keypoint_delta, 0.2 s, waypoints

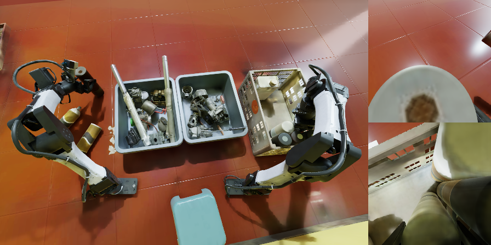R 536 649 254, 40 90 -17, -35 -2 -94, 57. L -486 676 505, 32 50 81, 93 0 -37, 88. Camera 818, 2 93 37, 100 -2 0

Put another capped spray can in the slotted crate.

R501504498486500465512500531 L501505505495500503502502496
